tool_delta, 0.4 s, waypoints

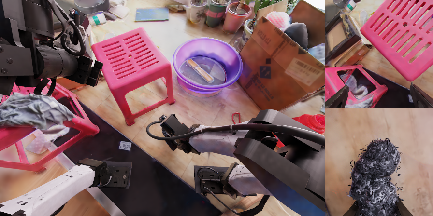R 33 643 153, -20 94 26, 78 0 63, 34. L -238 281 279, -13 73 67, 90 37 -23, 91. Camera 695, -2 90 44, 100 3 0

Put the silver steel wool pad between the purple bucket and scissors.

R496502498500499501466 L500500500500500500501
